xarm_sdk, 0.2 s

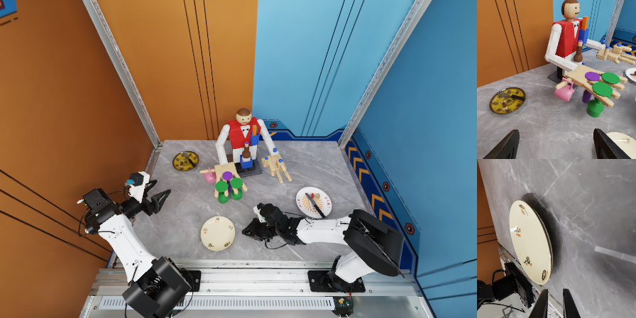R 170 32 53, 12 74 -66, -6 -66 -75, 15. L 249 339 284, 80 -55 -24, -57 -82 -1, 71. Camera -123 55 885, 64 1 -77, 0 -100 -1
right.set_servo_cartesian([169.8, 31.8, 52.7, -131.3, -2.0, -7.5])
right.set_gripper_position(135)
left.set_servo_cartesian([249.2, 339.4, 283.9, -178.2, -75.9, -36.3])
left.set_gripper_position(641)

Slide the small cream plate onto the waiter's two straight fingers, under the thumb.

right.set_servo_cartesian([168.2, 38.7, 53.2, -128.1, 0.1, -7.0])
right.set_gripper_position(133)
left.set_servo_cartesian([249.1, 339.3, 283.6, -178.8, -75.8, -35.8])
left.set_gripper_position(639)
